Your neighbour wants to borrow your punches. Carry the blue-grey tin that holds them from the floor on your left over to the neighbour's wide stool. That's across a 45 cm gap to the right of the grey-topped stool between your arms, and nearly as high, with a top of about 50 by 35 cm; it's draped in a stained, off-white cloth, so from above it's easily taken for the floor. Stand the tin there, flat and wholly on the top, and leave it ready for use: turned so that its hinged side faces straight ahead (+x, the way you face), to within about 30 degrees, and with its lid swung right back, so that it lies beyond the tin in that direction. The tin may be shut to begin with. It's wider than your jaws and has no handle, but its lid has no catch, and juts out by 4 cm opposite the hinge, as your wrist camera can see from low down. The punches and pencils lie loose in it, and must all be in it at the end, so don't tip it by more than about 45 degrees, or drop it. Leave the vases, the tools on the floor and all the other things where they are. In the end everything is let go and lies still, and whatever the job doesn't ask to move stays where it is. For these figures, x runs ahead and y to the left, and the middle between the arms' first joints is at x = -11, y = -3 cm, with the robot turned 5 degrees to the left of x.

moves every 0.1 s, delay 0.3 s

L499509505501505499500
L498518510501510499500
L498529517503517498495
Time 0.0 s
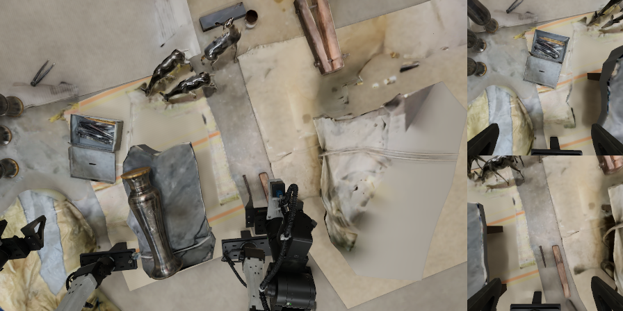C595 R529661211497589546600499509094 L369661198496589546600500509094

L499530524506522498495
L500532529508526497493
L501531533510528497495
L502521528509523497500
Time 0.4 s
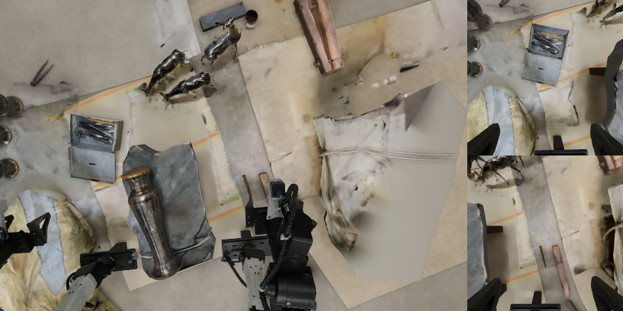C595 R529661211497589546600499509094 L368669198500590543600499502091

L502521528510523497500
L502522528510524497500
L502520523508520496500
L502525523508522496493
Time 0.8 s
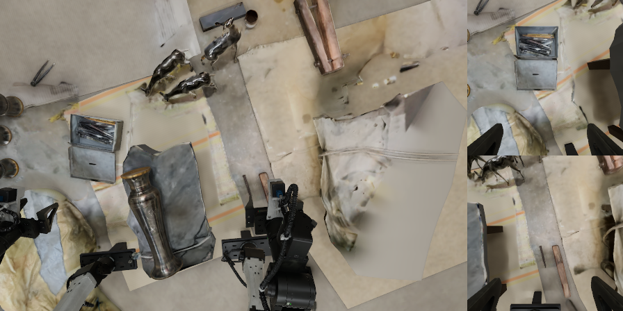C595 R529661211497589546600499509094 L367680205512590543598496482086

L502526524509524496493
L503521520508520496500
L503525522507521495500
L504527522508523495500
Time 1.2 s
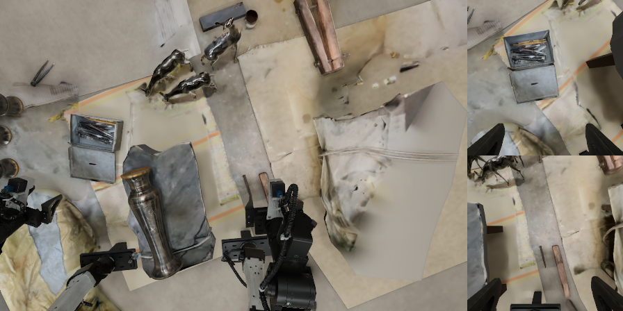C595 R529661211497589546600499509094 L366688210520588543594495466082

L504522519507520495500
L503524520508521495492
L502524521509523495492
L502517519508519495500
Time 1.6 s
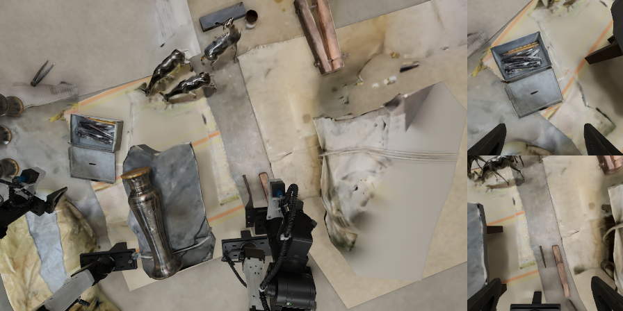C595 R529661211497589546600499509094 L365699216532586539585493447079

L501519522508520495500
L501518524510522495500
L501512522509518495500
L502519519508519494493
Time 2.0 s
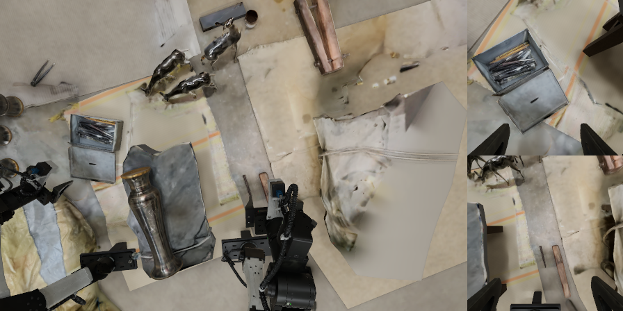C595 R529661211497589546600499509094 L365710220541585533573491432072

L502521519508521493493
L503516517507518493500
L505521514504519492495
L507523512503521491495
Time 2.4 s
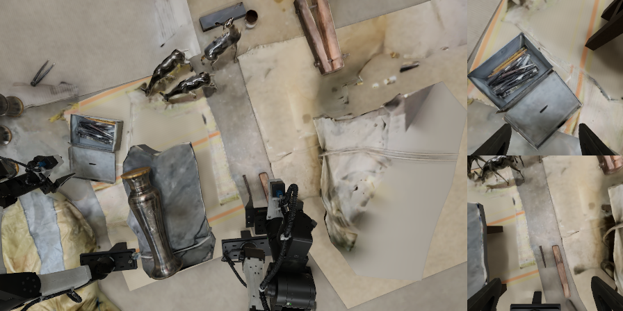C595 R529661211497589546600499509094 L363718227547583530560495420067

L507516510503518491500
L510520505501518490500
L512517502499518490500
L511515505500517490500
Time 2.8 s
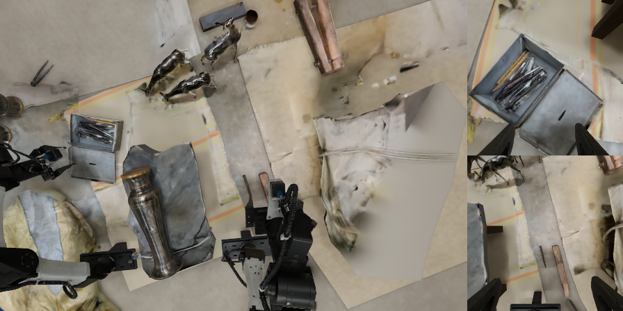C595 R529661211497589546600499509094 L360728235552582525544500410061

L513511499498513490500
L516508495497511489493
L516505496497510489493
L515505497497509490500
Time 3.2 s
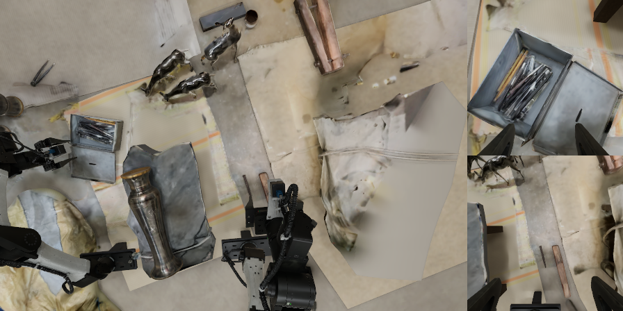C595 R529661211497589546600499509094 L358736239556581519529502404061

L517506495496508490500
L517505493495507489500
L516504494496506490500
L516504494495506490500
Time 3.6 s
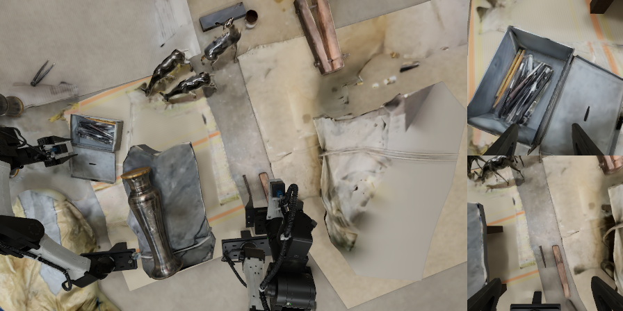C595 R529661211497589546600499509094 L358739241558580515520503402055

L516503493495506490500
L516501492495505490500
L517499489494503490500
L517497489494502490500
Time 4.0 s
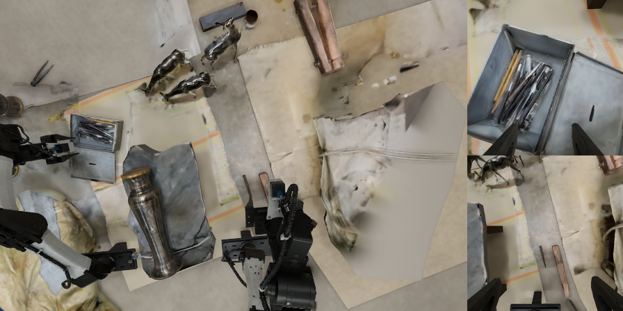C595 R529661211497589546600499509094 L358742243559580512515504401055

L516496490494501491500
L516497491495501491500
L516497491494501491500
L514497491495500492500
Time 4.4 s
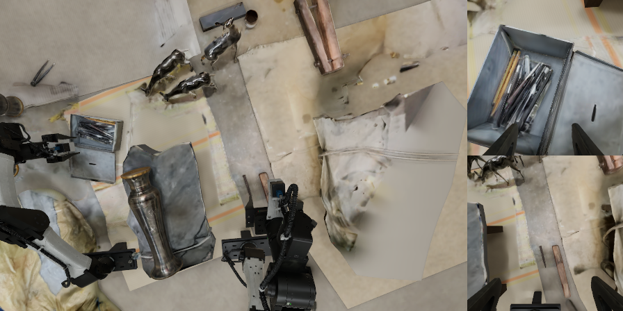C595 R529661211497589546600499509094 L358743243560579510512504401055

L511497492495500493500
L507497493496500495500
L504498494497500497500
L501499497
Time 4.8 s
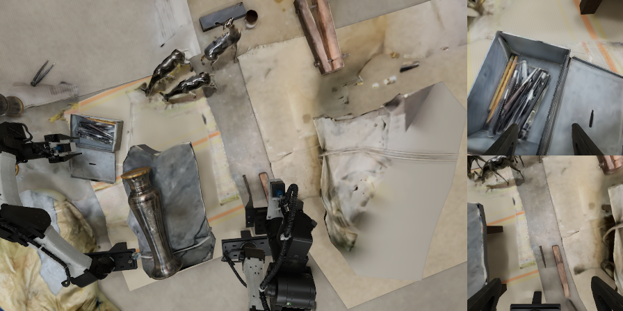C595 R529661211497589546600499509094 L360743242563577508511501401055

hold
hold
hold
hold
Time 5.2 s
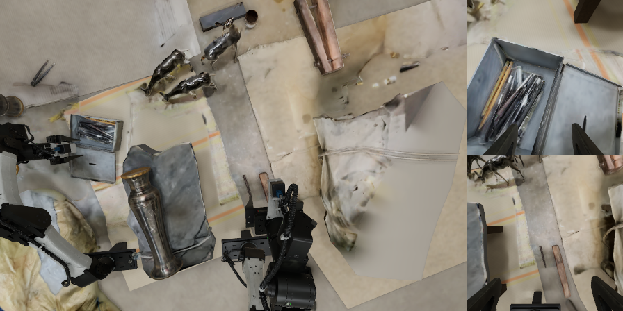C595 R529661211497589546600499509094 L362742240566575506511498401055

L504510504
L508518506
L509520507
L507526506
L504527505
L501526505
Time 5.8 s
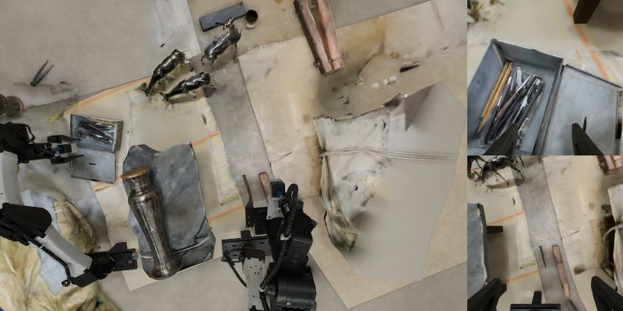C595 R529661211497589546600499509094 L363743241566575505510498401055

L500523505
L500519505
L500517504
L501517504
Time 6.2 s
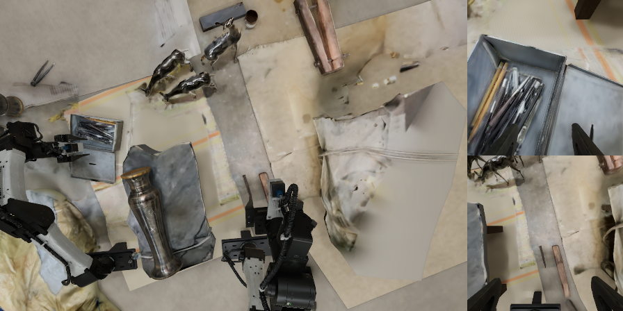C595 R529661211497589546600499509094 L365748241567574504509497400055

L501518503
L501519503
L501517503
L501514503
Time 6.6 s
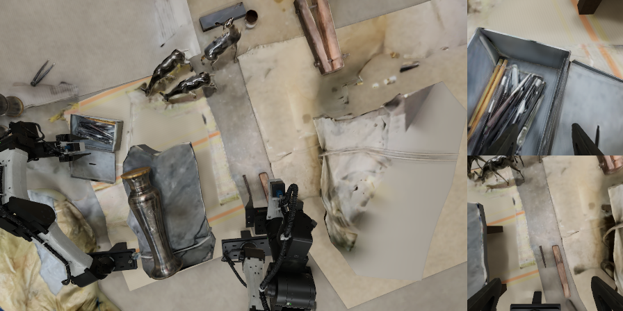C595 R529661211497589546600499509094 L365751241566575505509498400055

L501511503
L501509503501498501465
L501509503501498501465
L501508503501498501483
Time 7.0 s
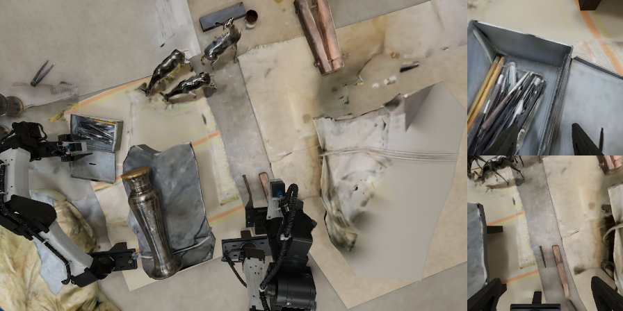C595 R529661211497589546600499509094 L365753241566575504509498400055

L500504505
L499501504
L499500503
L499499501500500500492
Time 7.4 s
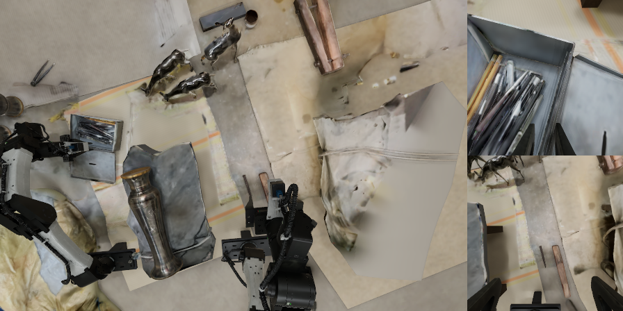C595 R529661211497589546600499509094 L365756241566575505510497401021

L499498500500500500492
L500498500500500500495
L499498501
L499498501
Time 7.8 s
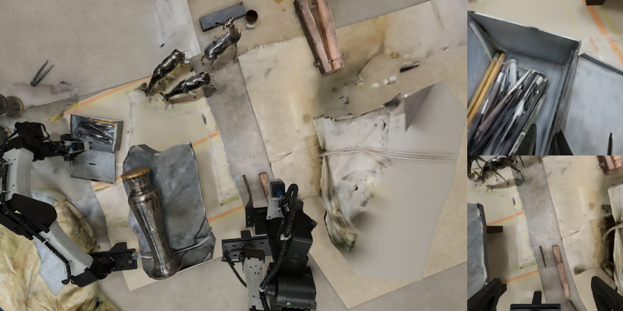C595 R529661211497589546600499509094 L365756242566575506511498401016

L499498501
L499498500500500500493
L499498500500500500493
L499499500500500500495
hold
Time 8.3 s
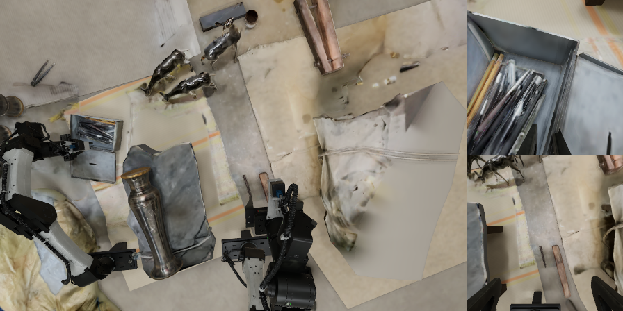C595 R529661211497589546600499509094 L365756242566575506511498401014

hold
hold
L499499500499500500492
L500499500499500500492
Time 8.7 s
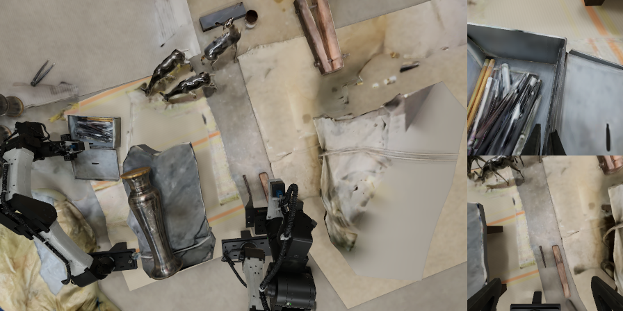C595 R529661211497589546600499509094 L366756242566575506510499400009

hold
hold
hold
hold
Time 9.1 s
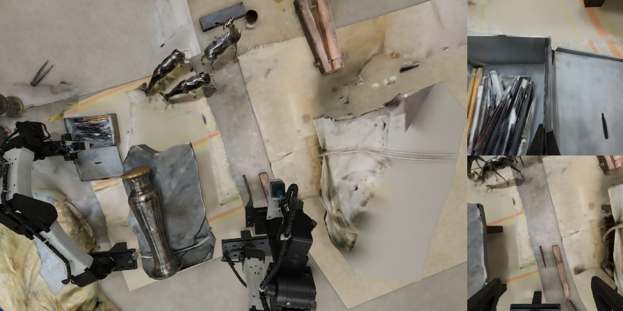C595 R529661211497589546600499509094 L366756242566575505510498400002

hold
hold
hold
hold
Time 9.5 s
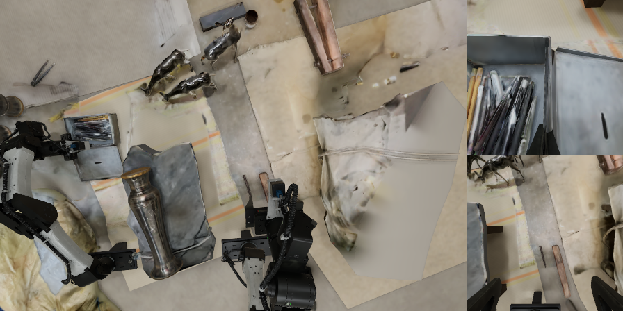C595 R529661211497589546600499509094 L366756242566575505510498400002

L499493500
L499485500
L498472498500498500499
L496460496500495500499
L494442492501491500499
L491425489501487500499
L490431496504489501499
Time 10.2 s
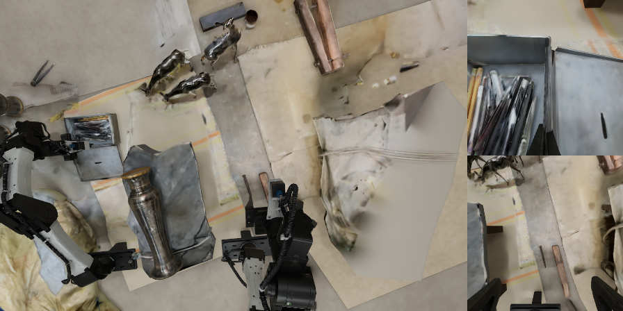C595 R529661211497589546600499509094 L366755242566575505510498401002

L489418504510486501499
L496429508512490499499
L498420503512486498499
L496414502512482499499
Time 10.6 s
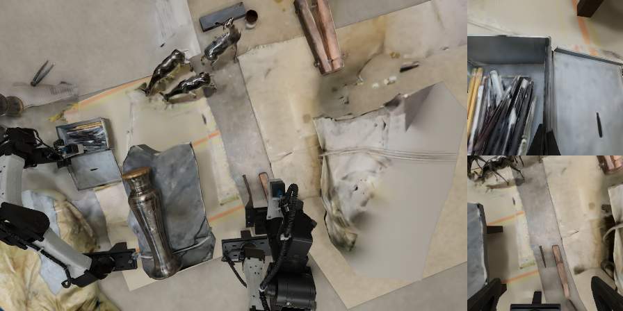C595 R529661211497589546600499509094 L363748236564577505522488403002

L498425503512485498499
L495418505514483499499
L494416505516481500499
L499429504515485499499
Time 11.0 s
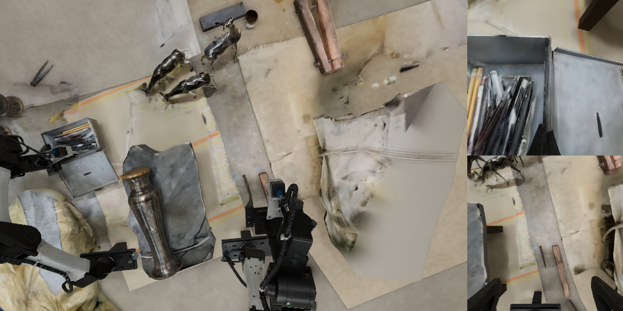C595 R529661211497589546600499509094 L360735232561578512536486408002

L497423504516483499499
L499437510517489500499
L502448511516494499499
L503457513517498499499
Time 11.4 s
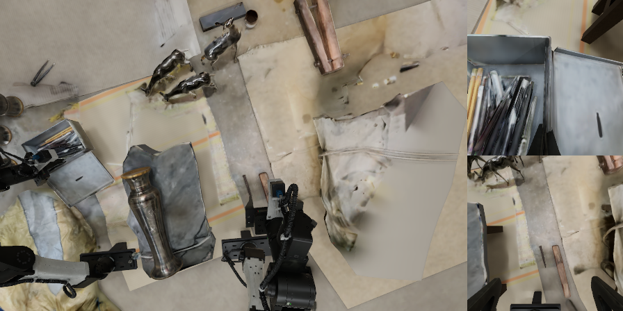C595 R529661211497589546600499509094 L357722229556580522553487416002

L505463514517500500499
L505463514517501500499
L505463514518502500499
L504463514517502500499
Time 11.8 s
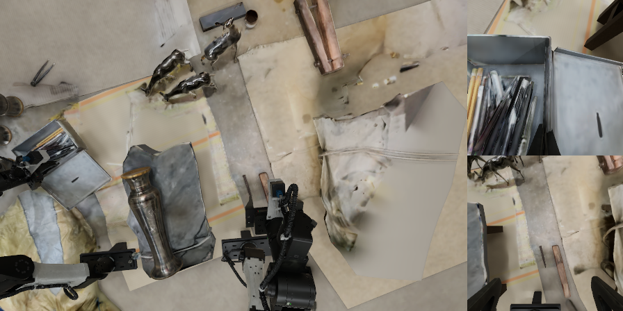C595 R529661211497589546600499509094 L356717229553580526560486421002

L503465513516502501499
L503473510513502501499
L502483507509502500499
L501494504505502500499
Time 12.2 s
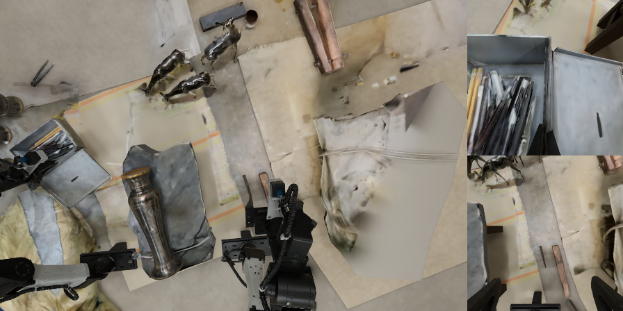C595 R529661211497589546600499509094 L357713230554579531560490421002

L500502502
L499504501
L499504501
L499504501
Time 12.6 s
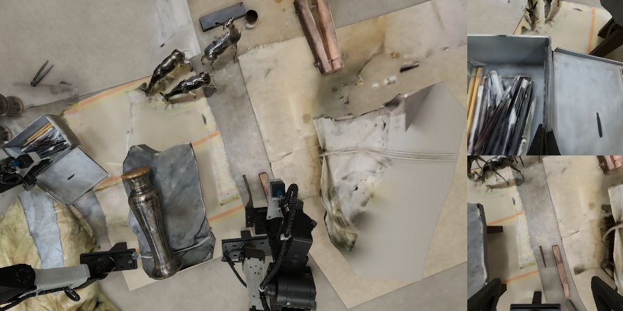C595 R529661211497589546600499509094 L357706232554575537559497419002

R496499500502497501500 L499491494499496500499
R492497500503495502500 L499478488499493500499
R489496500505493502500 L499465482499490500499
R486494501507491503500 L498451479500488500499
R484492501508490503500 L499449478499488500499
